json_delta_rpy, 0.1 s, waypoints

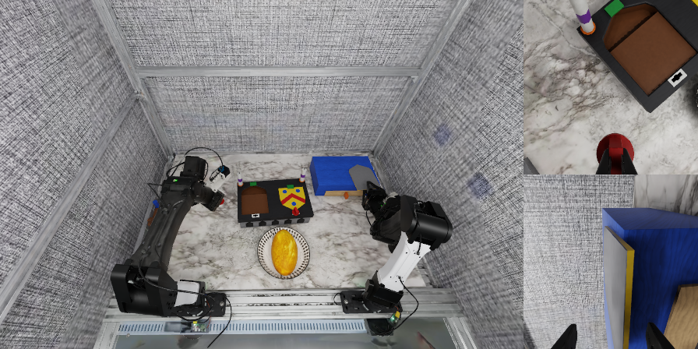R 427 -402 102, 99 0 -13, -13 -1 -99, 54. L 302 232 219, 40 -28 -87, -60 -80 -1, 8. Camera -133 81 889, 63 -1 -77, -1 -100 0

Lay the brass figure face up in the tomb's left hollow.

{"right": {"position": {"x": 0.5, "y": -1.0, "z": -0.8}, "rotation": {"roll": 0.6, "pitch": 0.1, "yaw": -0.3}, "grip": 0.57}, "left": {"position": {"x": -0.4, "y": -1.0, "z": 0.5}, "rotation": {"roll": 0.4, "pitch": 0.3, "yaw": 0.3}, "grip": 0.00}}
